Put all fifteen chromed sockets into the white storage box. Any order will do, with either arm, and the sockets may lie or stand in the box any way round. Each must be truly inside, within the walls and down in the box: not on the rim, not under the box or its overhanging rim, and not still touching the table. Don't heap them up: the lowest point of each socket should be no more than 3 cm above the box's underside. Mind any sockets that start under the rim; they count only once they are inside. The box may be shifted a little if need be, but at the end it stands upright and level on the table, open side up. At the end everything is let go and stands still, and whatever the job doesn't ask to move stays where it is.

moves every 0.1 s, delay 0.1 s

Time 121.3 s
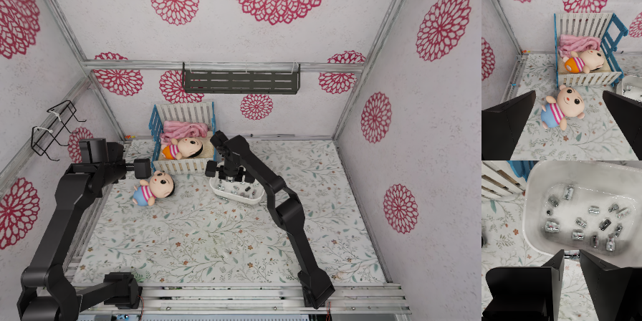C550 R489693380488598516598513489015 L408648368501563578600499500086

R511563543503509502490
R508543527503506501490
R504518511
R500503502
hold
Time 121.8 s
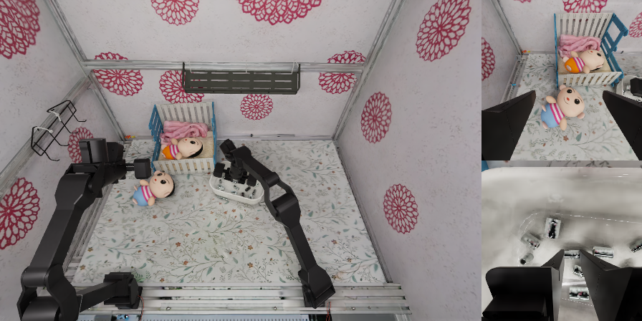C550 R492715394488597521597516479015 L408648368501563578600499500086

hold
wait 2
R500499500500499500514
R501498499499500500511
R500498500500500500510
hold
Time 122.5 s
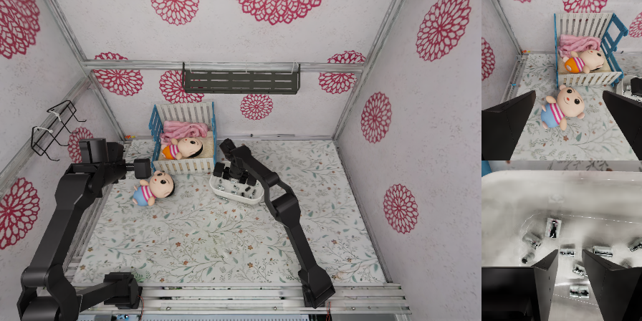C550 R492714394488597521597516480023 L408648368501563578600499500086

hold
hold
hold
R502497501
R509489502502499501500
R518476506505498501500
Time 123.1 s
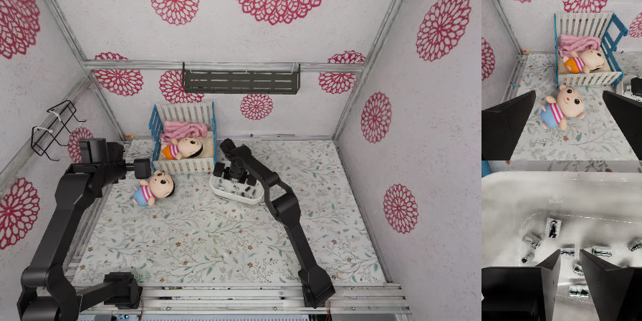C550 R493712394488597521597516480024 L408648368501563578600499500086

R528465507507498501500
R536456507509498501500
R543450504511497501500
R549446500513497500500
R554444494514497499500
